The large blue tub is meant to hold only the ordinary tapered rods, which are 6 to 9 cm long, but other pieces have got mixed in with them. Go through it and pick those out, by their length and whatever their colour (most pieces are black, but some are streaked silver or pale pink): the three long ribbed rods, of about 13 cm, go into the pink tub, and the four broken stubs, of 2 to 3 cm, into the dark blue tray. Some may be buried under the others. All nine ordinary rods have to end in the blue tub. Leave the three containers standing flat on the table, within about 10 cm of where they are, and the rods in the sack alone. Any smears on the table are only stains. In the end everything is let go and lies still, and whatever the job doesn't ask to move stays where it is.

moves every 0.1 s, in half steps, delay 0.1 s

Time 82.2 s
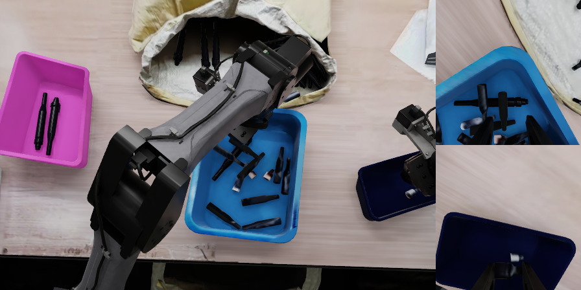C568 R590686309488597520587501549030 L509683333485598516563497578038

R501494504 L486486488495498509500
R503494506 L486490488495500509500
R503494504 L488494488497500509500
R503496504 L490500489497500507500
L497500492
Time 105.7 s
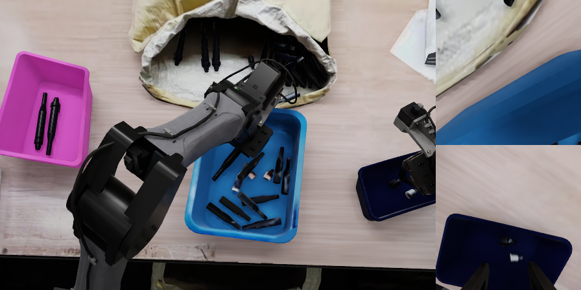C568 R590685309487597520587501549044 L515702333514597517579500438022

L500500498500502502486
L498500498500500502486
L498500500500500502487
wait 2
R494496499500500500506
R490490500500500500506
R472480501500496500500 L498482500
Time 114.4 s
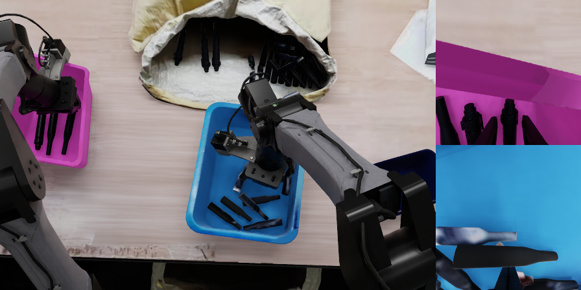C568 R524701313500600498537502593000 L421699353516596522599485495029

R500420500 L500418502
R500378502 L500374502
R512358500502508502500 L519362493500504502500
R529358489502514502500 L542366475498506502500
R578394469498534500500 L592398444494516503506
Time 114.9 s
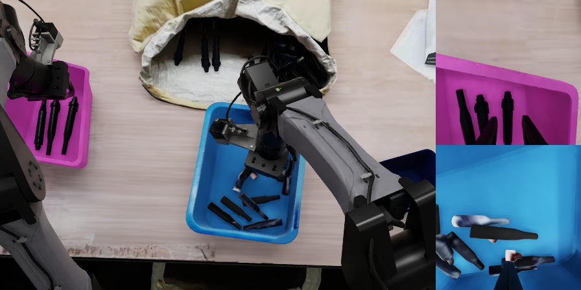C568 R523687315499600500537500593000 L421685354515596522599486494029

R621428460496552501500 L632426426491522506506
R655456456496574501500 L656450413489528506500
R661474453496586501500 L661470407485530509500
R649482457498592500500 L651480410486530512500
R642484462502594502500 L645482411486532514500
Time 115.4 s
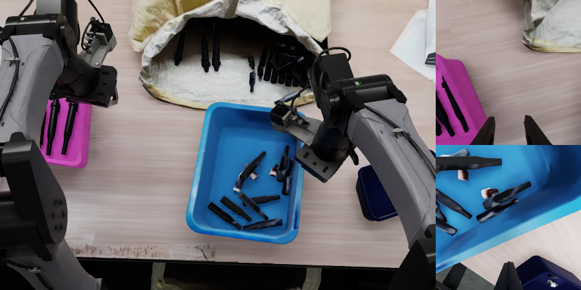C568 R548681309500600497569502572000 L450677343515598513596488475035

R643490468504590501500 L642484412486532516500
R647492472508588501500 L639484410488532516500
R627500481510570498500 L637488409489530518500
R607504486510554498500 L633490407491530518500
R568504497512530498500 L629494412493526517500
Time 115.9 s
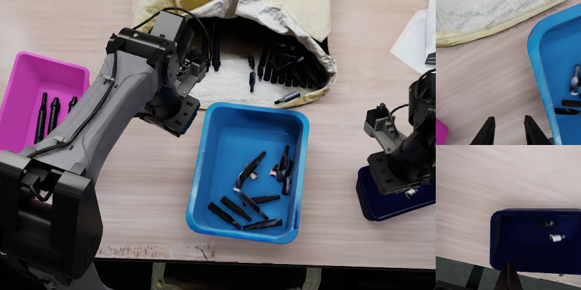C568 R580684300498600494598503521000 L487677326508600502584494446035

R543506505512516498500 L627498420493522517500
R520500509510506498500 L610506439494512515500
R512494510508504499500 L593516452496506513500
R508490509508502499500 L553518467496498511500
R507490507506502499500 L529514479497494509500
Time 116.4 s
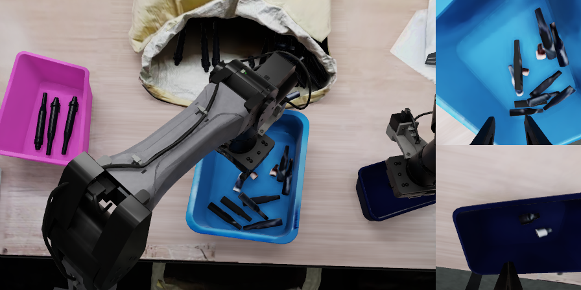C568 R584686300498600497599502515000 L511680313502600498575497434035

R507490507506502499500 L507504493499492506500
R507490505506502499500 L500498500501494504500
R507490505506502499500 L498494502
R505490505 L498494502
R503490504 L498494502
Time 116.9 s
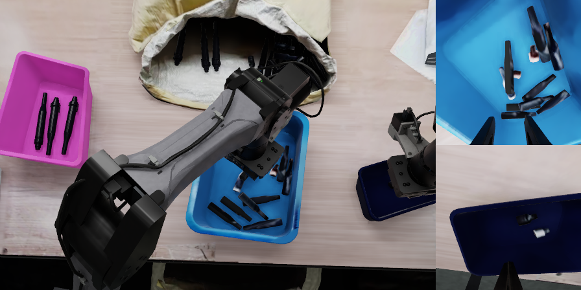C568 R585686301498600498599502515000 L513682311500600497577498436035

R500490502 L498494502
R500492502 L498496500
R498494502 L495498497
L495500495
L497500496
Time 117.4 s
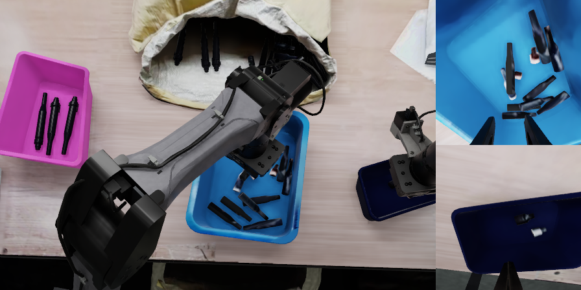C568 R585685301499600499599501514000 L514681312500600498577499436035

hold
hold
hold
hold
L502512500500498500493
L502524500500498500493
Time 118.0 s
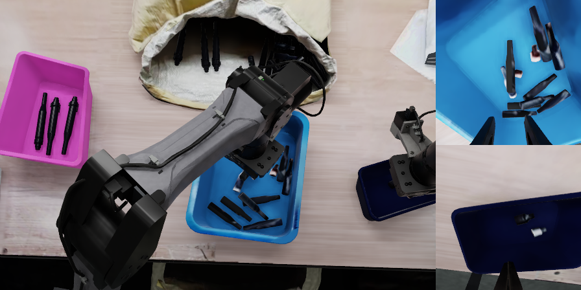C568 R585685301499600499599501514000 L513681312499600498577499436033

L504546499500496500495
L502560500
L502568502
L507556505504496497500
L510546509505498495500
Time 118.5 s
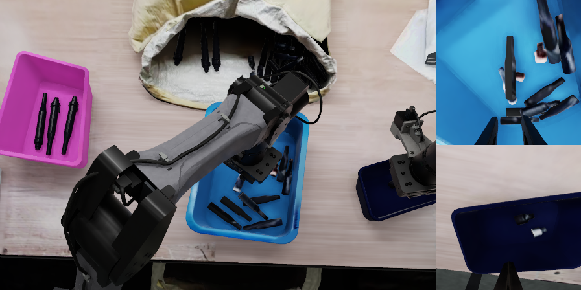C568 R585685301499600499599501514000 L512688310497600495578500437028

L510538509505498495500
L507538507505498495500
L505538505
L503536504
L503530506
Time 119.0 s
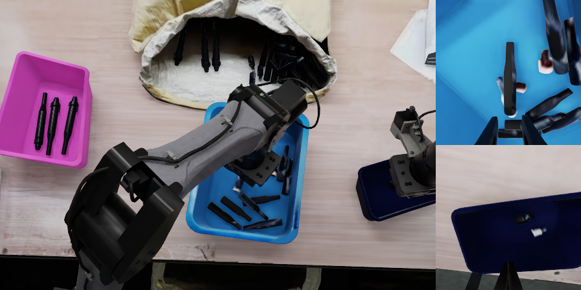C568 R585685301499600499599501514000 L513693311498600497579500438028

L503528506
L503530504
L500528502
L500526502
L500520502
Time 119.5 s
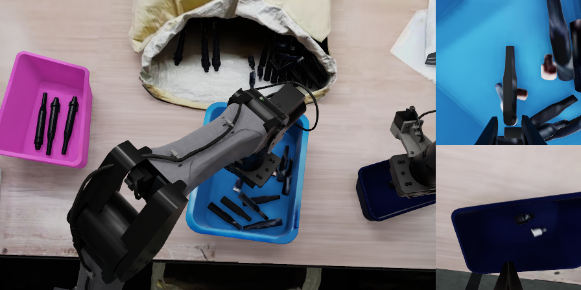C568 R585685301499600499599501514000 L514695311498600497579500438028

L500518502
L500516500
L498516500
L498514500
L502508502
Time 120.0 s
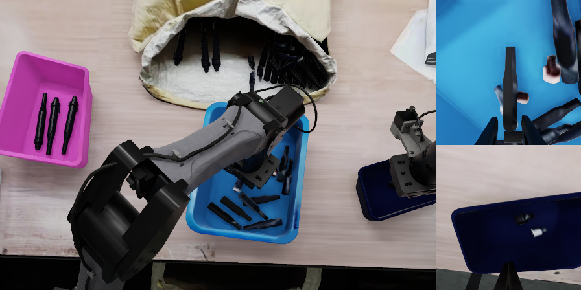C568 R585685301499600499599501514000 L513697311498600497579500439028

L503502504
hold
hold
hold
hold
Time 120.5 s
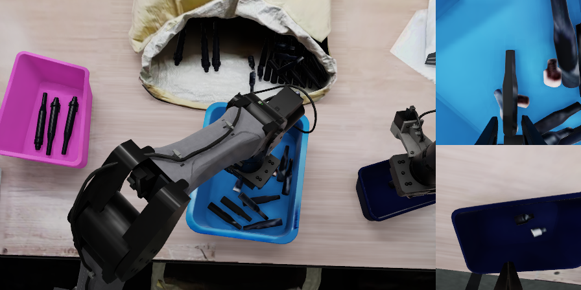C568 R585685301499600500599501514000 L514698311499600498579499439028

L498500498498500502472
L498500500498500502472
L498500500498500502486
L498500498498500502486
L498500498498500502486
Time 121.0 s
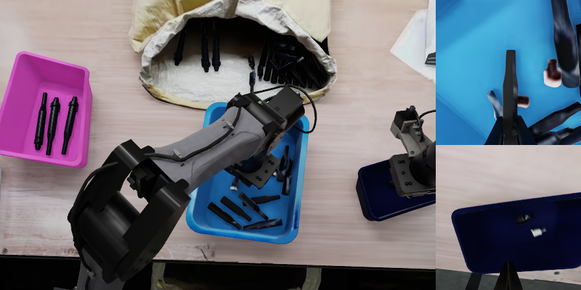C568 R585685301499600500599501514000 L514698311499600498579500439015

L498500500
L500500498
hold
hold
L498480498
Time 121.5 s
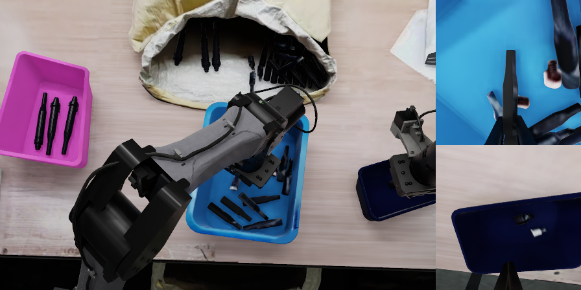C568 R585685301499600500599501514000 L514698312499600498579500439015

L498462498
L494438513502520498490
L491420530505540495490
L485430547507568491490
L477444557506586489490
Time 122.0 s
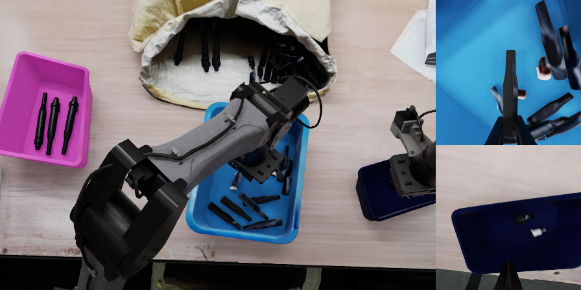C568 R585685301499600500599501514000 L514692314499600498573500431015

L473468559506600489490
L479482556506608487490
L488504553504614485490
L494522550499616482490
L504544538499592482490
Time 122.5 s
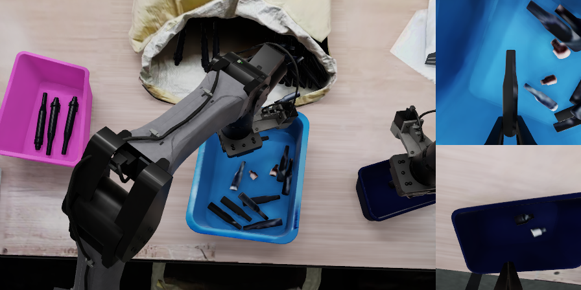C568 R585685301499600500599501514000 L508690325501600500526500403015

L513556528501566480490
L521544517505542479490
L522536509503526481490
L517520507503514483490
L517510507501510484490
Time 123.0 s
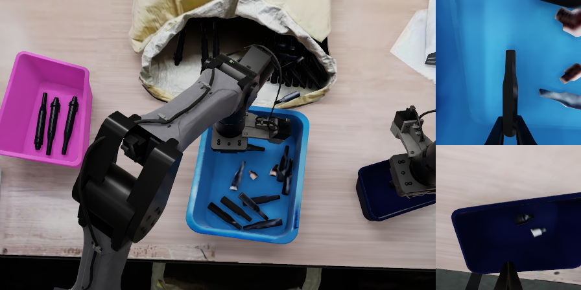C568 R585685301499600500599501514000 L507699328503600498494498400015

L513508504500506486514
L511508502498506488513
L508506501498504488511
L508504501498504488500
L508500501500502490500
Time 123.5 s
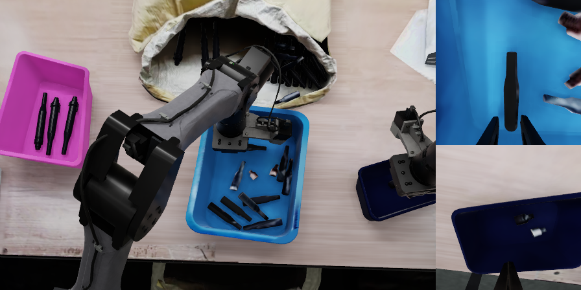C568 R585685301499600500599501514000 L508700329505600498491498400026

L506496501501502492500
L506494501
L504490501
R496496501500500500534 L502476502
R490492502500500500534 L500460502
